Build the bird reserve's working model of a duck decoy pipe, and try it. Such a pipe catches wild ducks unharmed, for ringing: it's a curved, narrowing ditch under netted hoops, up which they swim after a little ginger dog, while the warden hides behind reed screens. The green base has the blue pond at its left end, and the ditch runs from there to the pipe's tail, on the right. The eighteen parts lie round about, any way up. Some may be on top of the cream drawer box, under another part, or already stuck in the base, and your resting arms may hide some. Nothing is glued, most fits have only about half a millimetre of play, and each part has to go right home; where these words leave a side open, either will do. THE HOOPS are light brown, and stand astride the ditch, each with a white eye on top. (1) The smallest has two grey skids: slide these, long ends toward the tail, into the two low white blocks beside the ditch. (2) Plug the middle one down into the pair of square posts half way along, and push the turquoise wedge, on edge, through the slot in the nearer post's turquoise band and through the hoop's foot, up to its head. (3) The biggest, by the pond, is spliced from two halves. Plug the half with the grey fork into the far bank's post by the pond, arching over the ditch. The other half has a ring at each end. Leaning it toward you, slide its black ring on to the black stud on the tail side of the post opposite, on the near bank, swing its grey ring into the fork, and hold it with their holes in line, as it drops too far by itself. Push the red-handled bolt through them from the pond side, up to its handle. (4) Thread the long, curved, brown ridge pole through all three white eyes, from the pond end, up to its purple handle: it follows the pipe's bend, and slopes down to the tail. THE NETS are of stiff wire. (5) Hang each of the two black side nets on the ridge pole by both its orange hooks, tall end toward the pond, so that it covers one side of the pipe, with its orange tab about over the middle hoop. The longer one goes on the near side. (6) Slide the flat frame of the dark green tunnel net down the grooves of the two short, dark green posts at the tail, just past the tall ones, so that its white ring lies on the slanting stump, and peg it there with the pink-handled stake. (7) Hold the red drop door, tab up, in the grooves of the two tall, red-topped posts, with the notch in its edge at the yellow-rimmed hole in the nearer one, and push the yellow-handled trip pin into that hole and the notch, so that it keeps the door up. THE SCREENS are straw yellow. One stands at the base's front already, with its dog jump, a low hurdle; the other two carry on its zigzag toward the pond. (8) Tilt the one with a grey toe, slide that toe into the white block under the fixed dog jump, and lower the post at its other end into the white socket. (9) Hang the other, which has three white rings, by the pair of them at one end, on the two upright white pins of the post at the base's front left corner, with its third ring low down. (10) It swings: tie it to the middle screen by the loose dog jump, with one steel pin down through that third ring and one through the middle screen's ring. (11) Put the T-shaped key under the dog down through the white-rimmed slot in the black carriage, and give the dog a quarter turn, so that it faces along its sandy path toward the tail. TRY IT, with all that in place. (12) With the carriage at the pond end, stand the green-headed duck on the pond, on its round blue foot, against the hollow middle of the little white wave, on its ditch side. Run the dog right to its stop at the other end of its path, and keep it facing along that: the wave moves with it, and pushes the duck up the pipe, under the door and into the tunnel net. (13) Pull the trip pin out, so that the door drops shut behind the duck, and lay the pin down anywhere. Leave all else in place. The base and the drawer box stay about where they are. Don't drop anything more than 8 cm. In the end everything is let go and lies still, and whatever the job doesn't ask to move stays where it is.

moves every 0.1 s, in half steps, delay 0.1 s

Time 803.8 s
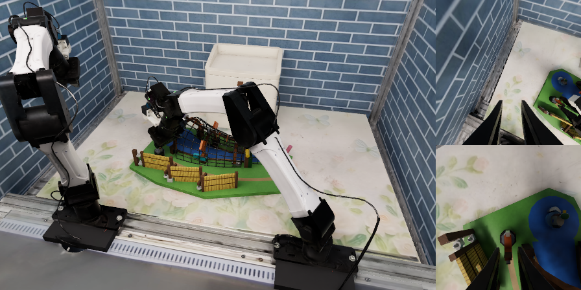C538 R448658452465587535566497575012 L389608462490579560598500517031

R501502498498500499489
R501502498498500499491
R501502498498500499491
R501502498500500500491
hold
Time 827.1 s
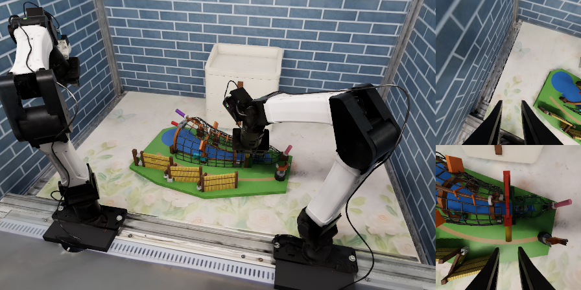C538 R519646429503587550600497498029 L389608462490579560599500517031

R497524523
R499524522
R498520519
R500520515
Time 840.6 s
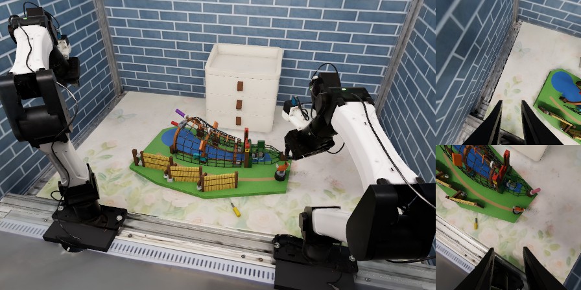C538 R548626401482588544590497543045 L389608462490579560599500517031

done
